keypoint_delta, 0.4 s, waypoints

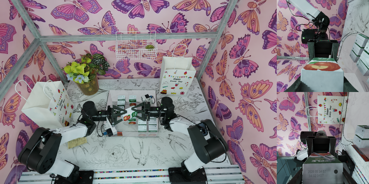R -30 686 411, -100 1 3, 1 100 -2, 51. L -76 683 389, 100 1 5, -1 100 -3, 50. Camera 919, -1 78 62, 100 1 0

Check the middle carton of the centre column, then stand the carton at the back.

R499501500501511499501490500 L491499495500543499501458501
